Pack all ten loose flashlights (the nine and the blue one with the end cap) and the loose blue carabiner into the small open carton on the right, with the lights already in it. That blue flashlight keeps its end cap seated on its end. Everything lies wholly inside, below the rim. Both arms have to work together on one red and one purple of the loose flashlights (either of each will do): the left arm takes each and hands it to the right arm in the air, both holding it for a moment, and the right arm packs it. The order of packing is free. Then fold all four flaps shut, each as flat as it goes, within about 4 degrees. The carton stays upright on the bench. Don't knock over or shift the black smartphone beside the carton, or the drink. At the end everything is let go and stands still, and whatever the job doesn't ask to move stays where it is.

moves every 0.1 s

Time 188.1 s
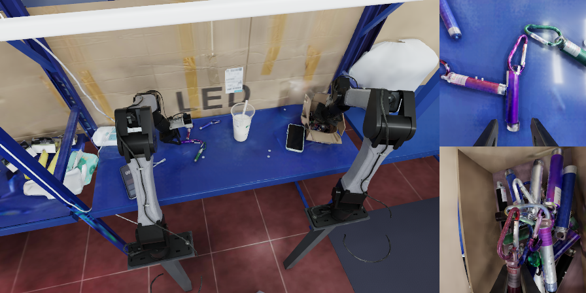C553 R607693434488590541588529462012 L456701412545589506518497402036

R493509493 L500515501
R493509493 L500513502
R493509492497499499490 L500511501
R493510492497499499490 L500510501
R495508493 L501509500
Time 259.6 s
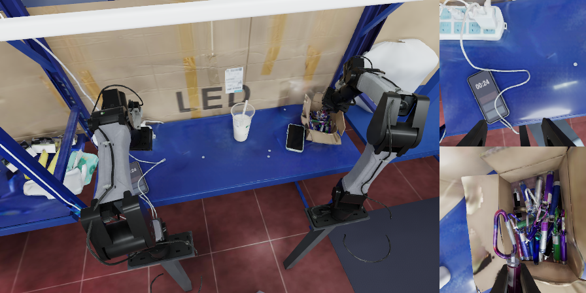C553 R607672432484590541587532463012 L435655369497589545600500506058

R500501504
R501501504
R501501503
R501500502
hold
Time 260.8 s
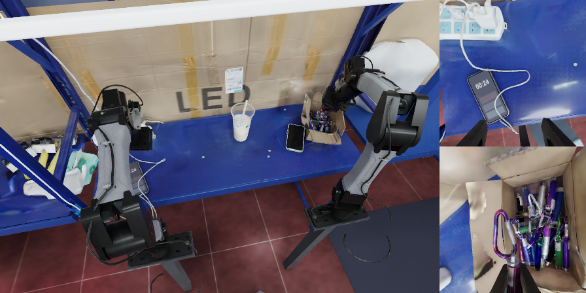C553 R607673434483589543588534466012 L435655369497589545600500506058

R490542499497492498490
R489544497496492498490
R489538496498494498490
R488529496500495499490
R488525495500496499490
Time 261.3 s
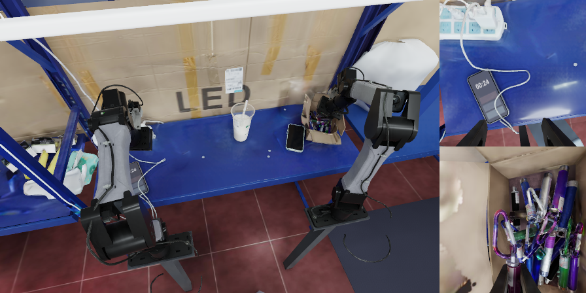C553 R606686434482590540590532470012 L435655369497589545600500506058

R490522496499497499490
R491521495498498499490
R491518493498498499490
R492518491497498499490
R492518491497498499490
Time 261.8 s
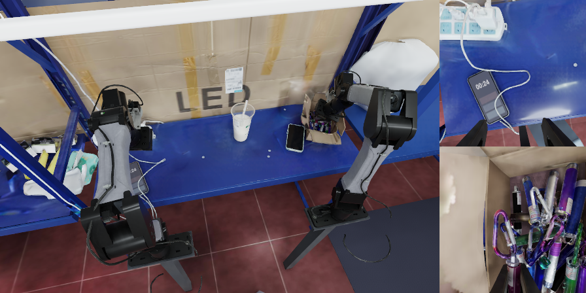C553 R605689435482589542590532471012 L435655369497589545600500506058

R492519491497499499490
R492520490497499500490
R492518490496499500490
R493515490496499500490
R493512491497499500490
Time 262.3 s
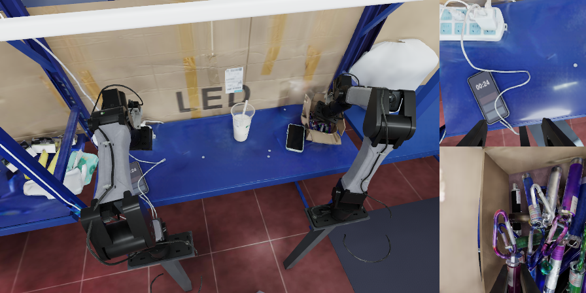C553 R605691435482589542590532472012 L435655370497589545600500506058

R493511490497499500490
R493511490496499500490
R493511489496499500490
R494509491497499500490
R497507493
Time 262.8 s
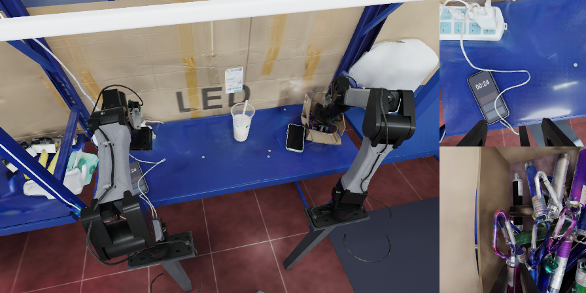C553 R603694433481590539591532472012 L435655369497589545600500506058

R500502497
hold
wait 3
R500499501500501499514
R500499501500501500512
R500499501500501500510
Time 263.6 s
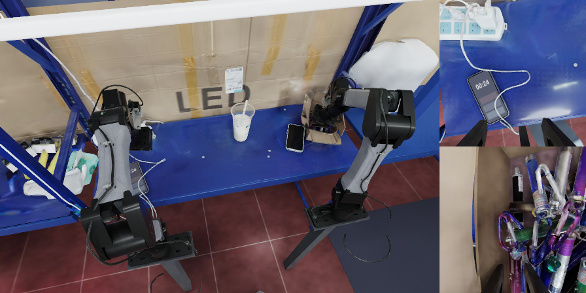C553 R603694433481590539591531473023 L435655369497589545600500506058

hold
hold
hold
R503487500
R505475500
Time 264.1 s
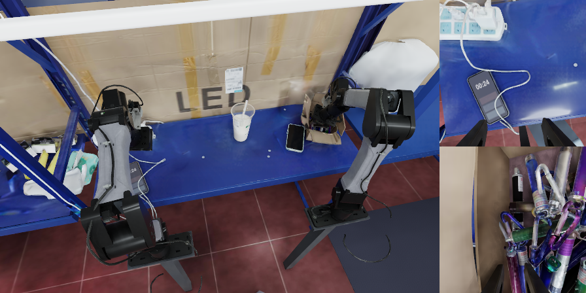C553 R603694433481590539591532472023 L435655369497589545600500506058

R506461499501494496500
R507450498502489493500
R505453494503482489500
R504460490502478486500
R503469488501475485500
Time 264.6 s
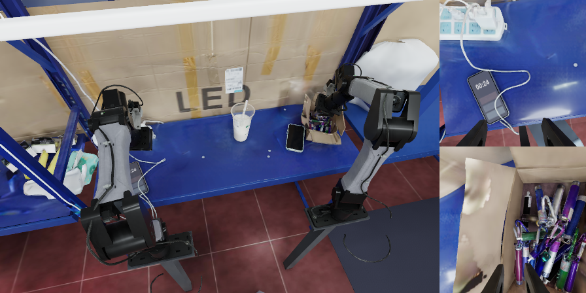C553 R604681435483590541596525486023 L435655369497589545600500506058

R503472488500474484500
R502471489501473484500
R501470490502473484500
R500469490502472484500
R501468490503472483500
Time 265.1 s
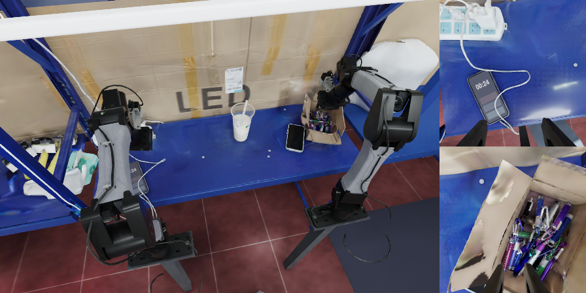C553 R605674435486591538599508515023 L435655369497589545600500506058

R501468492503472483500
R502469493503472483500
R507476504503473484500
R511483513503473484500
R516494522502473484492
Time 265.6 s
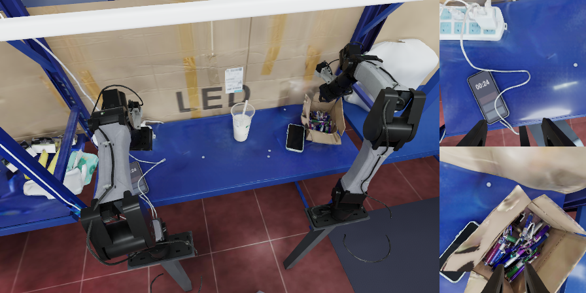C553 R606663440491590543589488544022 L435655369497589545600500506058

R519506527499473483492
R521511529498473483491
R523509529499474483495
R524506529500474484495
R523505529500473484500
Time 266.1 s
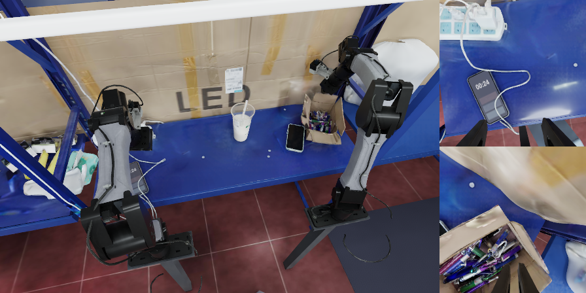C553 R611666455494589545568471567009 L435655369497589545600500506058

R524507530499473484500
R524509529499474484500
R522515524498476485492
R519518518497479487492
R515518510496483490500
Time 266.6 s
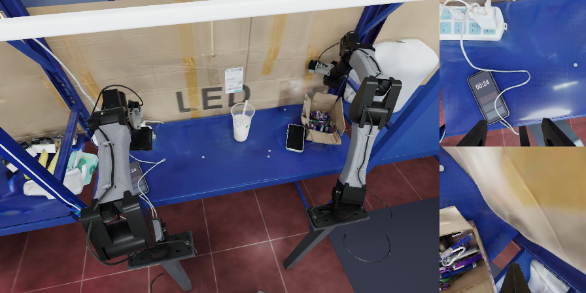C553 R617668469497588547542458581000 L435655369497589545600500506058

R512520503496488493500
R509520497496493496500
R508520496496496497500
R508523496497497498500
R509517498498498499500
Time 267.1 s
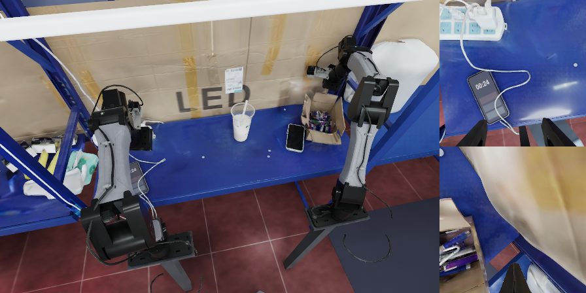C553 R618674469497590544534459585000 L435655369497589545600500506058

R509515499
R509511501
R509514500
R508516498
R508514498
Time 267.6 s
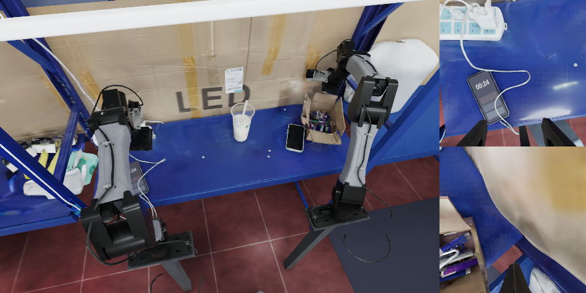C553 R618677469497590544534460585000 L435655369497589545600500506058

R508509499
R508505500
R508503500
R508503499
R508504498
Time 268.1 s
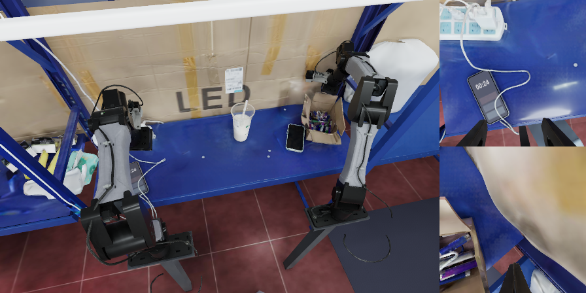C553 R618678469497590544534459585000 L435655369497589545600500506058

R508504498
R507504498
R504503498
R501502499
hold
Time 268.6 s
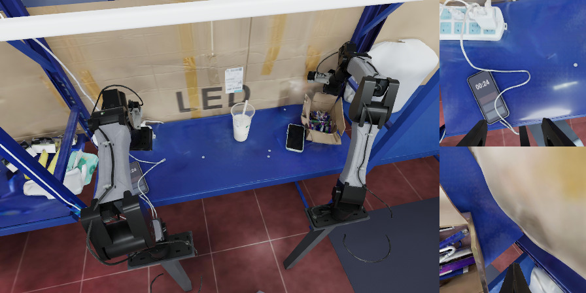C553 R620679468497590544533459585000 L435655369497589545600500506058

hold
hold
hold
hold
hold
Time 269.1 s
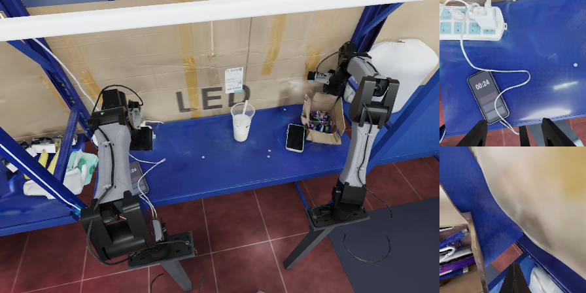C553 R620679468497590544533459585000 L435655369497589545600500506058

hold
R496504491
R494507482
R490507472499502501500
R488491472502504501500
R490477484505504500500
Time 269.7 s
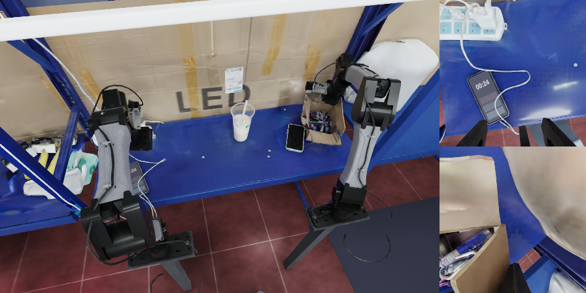C553 R619687461497591541534463586000 L435655369497589545600500506058

R491484482501507502500
R490494481497508504500
R489498482496508504500
R489498482495509504500
R490497483495509504500
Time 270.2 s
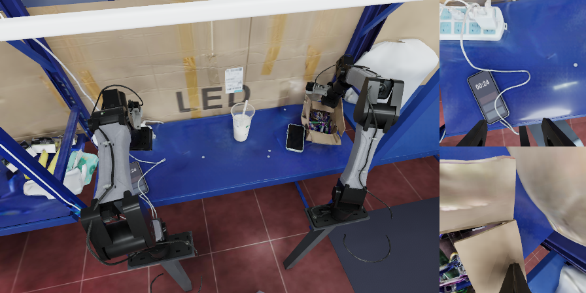C553 R618687457497592540541465584000 L435655369497589545600500506058

R490498483495508504500
R490501484495506503500
R491504486496504502500
R491506486495502502500
R491509486495502502500
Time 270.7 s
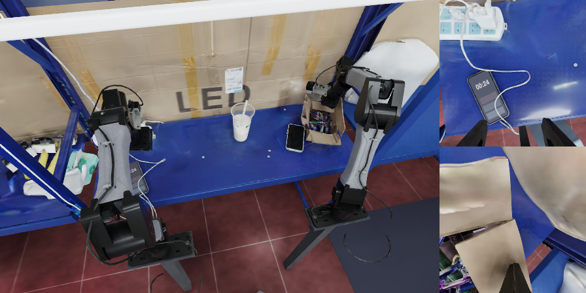C553 R618687456498591541546465582000 L435655369497589545600500506058

R491510486494502502500
R491510485494502502500
R490510485494501502500
R490510485493501502500
R490510485493501502500
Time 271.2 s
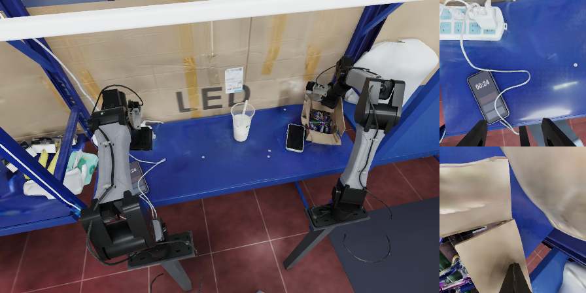C553 R618687456498591542546464581000 L435655369497589545600500506058

R491510485493501502500
R491510485493501502500
R490510485493501502500
R490510485493501502500
R490498485493501502500
R490485485493501502500
R489467480495504503500
R488450475498507504500
R486454467506514505500
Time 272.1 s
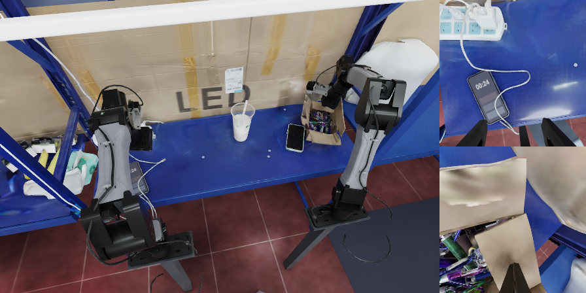C553 R617684452497593537549469581000 L435655369497589545600500506058

R485460461512519506500
R484475457515522507500
R486484467518524507500
R489487476520525506500
R491484479522526506500
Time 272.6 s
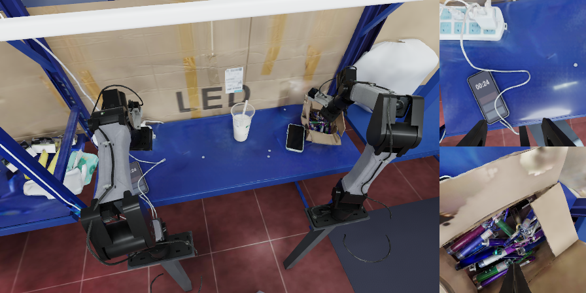C553 R611682431500589546569466564000 L435655369497589545600500506058

R492480482524527506500
R493478482525527507500
R494479481525527507500
R495480480525528507500
R496481479524528507500
